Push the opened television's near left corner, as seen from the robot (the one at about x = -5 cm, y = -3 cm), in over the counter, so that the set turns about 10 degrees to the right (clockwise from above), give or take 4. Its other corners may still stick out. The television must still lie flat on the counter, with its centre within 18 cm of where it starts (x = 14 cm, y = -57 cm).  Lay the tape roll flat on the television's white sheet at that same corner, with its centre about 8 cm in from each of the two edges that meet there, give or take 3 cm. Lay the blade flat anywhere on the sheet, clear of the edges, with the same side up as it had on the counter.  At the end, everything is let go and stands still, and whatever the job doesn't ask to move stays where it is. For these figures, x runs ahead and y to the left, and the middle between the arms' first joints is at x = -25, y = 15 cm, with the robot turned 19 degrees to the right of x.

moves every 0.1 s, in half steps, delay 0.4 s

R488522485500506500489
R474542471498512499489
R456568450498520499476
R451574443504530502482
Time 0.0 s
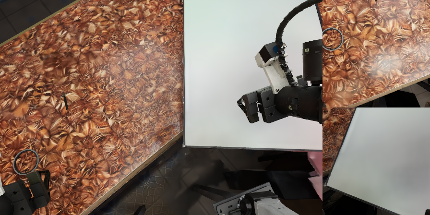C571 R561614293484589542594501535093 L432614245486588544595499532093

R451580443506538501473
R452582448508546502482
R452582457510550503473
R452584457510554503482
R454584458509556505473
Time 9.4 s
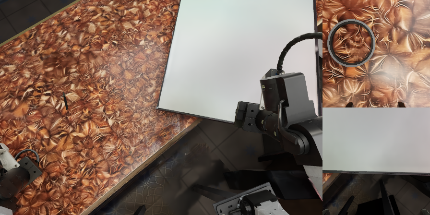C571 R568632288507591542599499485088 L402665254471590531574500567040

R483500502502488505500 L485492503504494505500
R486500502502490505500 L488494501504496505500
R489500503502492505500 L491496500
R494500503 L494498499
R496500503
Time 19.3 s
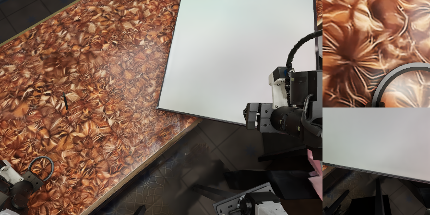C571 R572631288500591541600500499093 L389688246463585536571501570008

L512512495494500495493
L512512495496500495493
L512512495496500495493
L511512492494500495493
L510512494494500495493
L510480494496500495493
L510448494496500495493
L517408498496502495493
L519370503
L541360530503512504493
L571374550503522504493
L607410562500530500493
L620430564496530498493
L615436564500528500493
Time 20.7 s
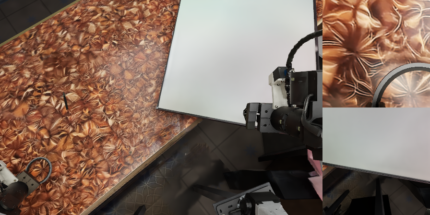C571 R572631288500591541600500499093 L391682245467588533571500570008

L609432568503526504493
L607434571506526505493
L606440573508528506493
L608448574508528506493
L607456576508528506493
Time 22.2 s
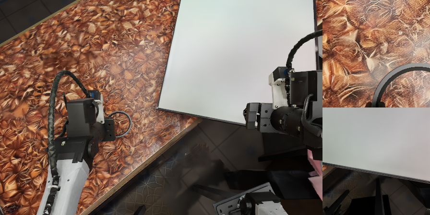C571 R572631288500591541600500499093 L459662288498589546600499506008

L622474577506538501493
L623474575504540500493
L622478570504538500493
L617480565503538499493
L599490549502532501493
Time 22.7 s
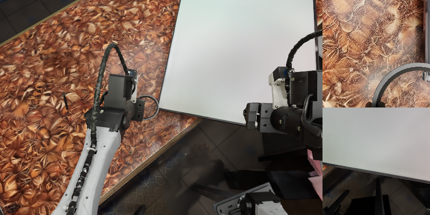C571 R572631288500591541600500499093 L484662307509588546598500482008

L581496535500524500493
L562510519499516502493
L554518517499510502493
L539522511502506501493
L528522508
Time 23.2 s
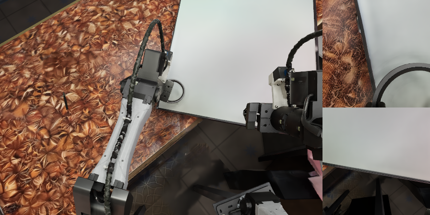C571 R572631288500591541600500499093 L506663323520587545592500461008

L518512505
L513506509507502499493
L514498512510500498493
L512498511510500498493
L512502508507500499493
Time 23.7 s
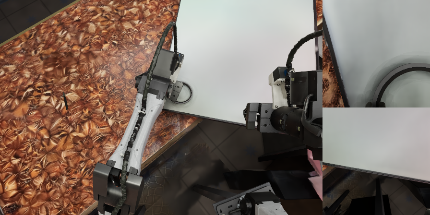C571 R572631288500591541600500499093 L513672324521589540590499456008

L509506500
L505506494
L505506494
L504504488
L502504488
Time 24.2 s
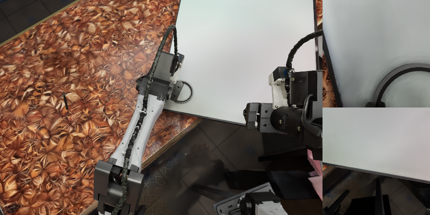C571 R572631288500591541600500499093 L514674326522587543590499456008

L504504488
L504504488
L502504488
L504504488
L505504487496502503524
L505504487496502503524
L504504488496502503518
L495504493
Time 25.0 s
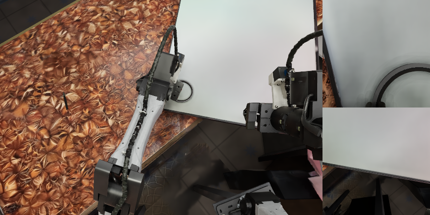C571 R572631288500591541600500499093 L514674327523586545590500455008

L493504492
L493504492
L495470493500498500500
L495434493504498497500
L491394486506500497500
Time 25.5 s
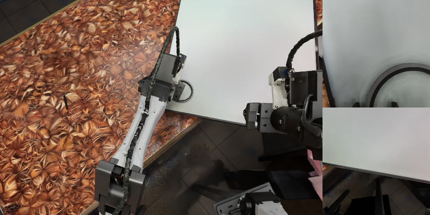C571 R572631288500591541600500499093 L515674327523587545589500455031

L489356486513500493500
L481326488521498490500
L475304487529496488500
L437328492531486489500
L398368492527476491500
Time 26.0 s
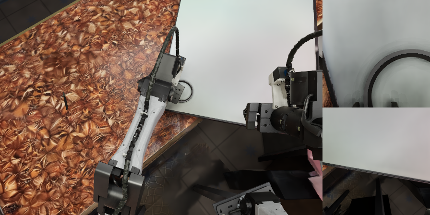C571 R572631288500591541600500499093 L514673323521589540589499455031

L367424501520468492500
L357450516522464493500
L359458524525462495500
L365450527530462495500
L367440530534464495500
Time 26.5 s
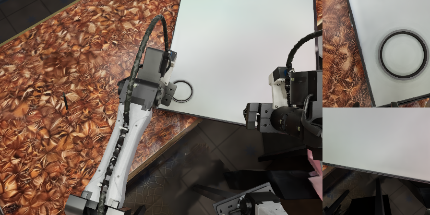C571 R572631288500591541600500499093 L503653315519588543592500460031

L364436533536462496500
L359444533535462498500
L360452531531462500500
L361464529530464502500
L361468529530464502500
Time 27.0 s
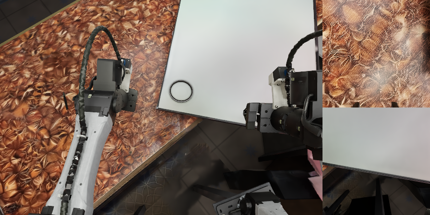C571 R572631288500591541600500499093 L474658310508590544599500484031

L361476529532466503500
L358482530531466505500
L360492531530466507506
L361502534528466508506
L367514535526468507505
